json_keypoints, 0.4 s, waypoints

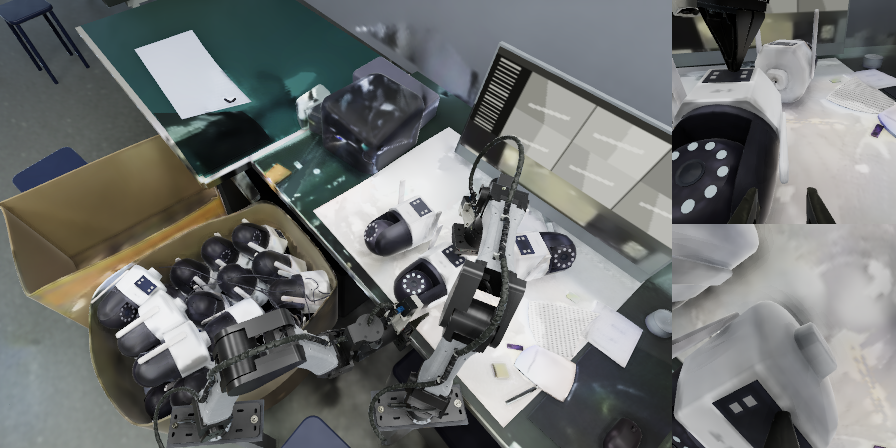R 321 -375 142, 13 11 -99, -11 -99 -12, 0. L 189 -252 116, 45 -88 -15, -89 -45 -2, 29. Camera -126 -44 981, 55 -3 -83, -7 -100 -1
{"right": {"points": [305.7, -387.9, 260.8, 322.2, -364.8, 143.7, 320.0, -384.6, 141.2]}, "left": {"points": [134.9, -146.3, 133.6, 166.7, -263.2, 115.1, 210.7, -241.0, 116.2]}}

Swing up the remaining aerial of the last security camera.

{"right": {"points": [308.4, -386.7, 247.7, 322.5, -361.2, 130.9, 320.2, -380.9, 128.1]}, "left": {"points": [134.7, -145.1, 131.4, 167.4, -261.8, 113.1, 212.1, -238.6, 114.0]}}
